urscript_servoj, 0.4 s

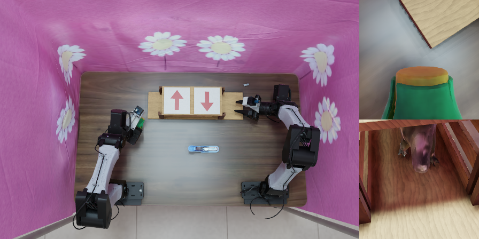R joints -7 115 60 -29 -66 -82, 357 -199 55, 17 90 -40, 98 -18 -1, 36. L joints -7 74 40 -35 13 24, 264 243 66, 33 -26 -91, -56 -83 4, 45. Camera 82 57 1314, 17 0 -99, 0 -100 0
servoj([-0.1277, 2.0030, 1.0536, -0.4987, -1.1489, -1.4280]) # right
rq_move(157) # right
servoj([-0.1159, 1.2882, 0.7027, -0.6187, 0.2257, 0.4260]) # left
rq_move(135) # left

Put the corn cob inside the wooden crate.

servoj([-0.1225, 1.9902, 1.0590, -0.5334, -1.1776, -1.4514]) # right
servoj([-0.0393, 1.5433, 0.9383, -0.6810, 0.4618, 0.9086]) # left
rq_move(255) # left
